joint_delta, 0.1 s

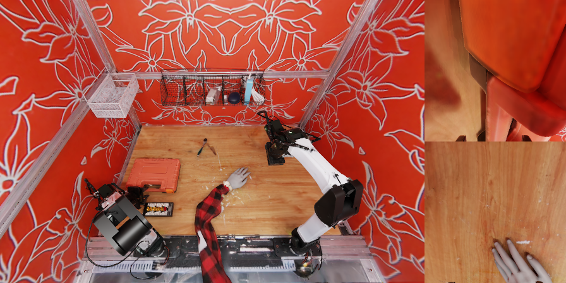R joints 18 95 91 -71 9 105, 345 -221 187, 30 -7 -95, -96 -5 -29, 56. L joints 50 79 32 -29 45 -40, 240 402 44, 64 -33 -70, 74 4 67, 39. Camera -126 65 882, 64 0 -77, -1 -100 0

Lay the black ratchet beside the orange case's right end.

R500500500499500500501 L480472608328483606501
